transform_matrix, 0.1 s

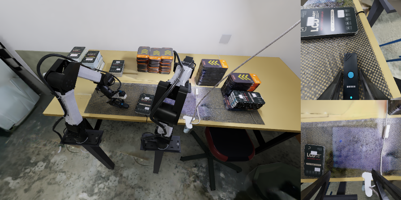R 287 -309 147, 36 -1 -93, -5 -100 -1, 91. L 250 51 18, -18 -62 -76, -97 26 2, 41. Camera -277 -185 737, 63 5 -78, 7 -100 0
right matrix: 0.933 -0.045 0.356 0.287 -0.046 -0.999 -0.006 -0.309 0.356 -0.011 -0.934 0.147; gripper: 0.091
left matrix: -0.185 -0.965 -0.184 0.250 -0.739 0.260 -0.622 0.051 0.648 0.021 -0.761 0.018; gripper: 0.041

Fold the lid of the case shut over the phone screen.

left matrix: -0.181 -0.965 -0.190 0.250 -0.725 0.261 -0.637 0.050 0.664 0.023 -0.747 0.019; gripper: 0.055
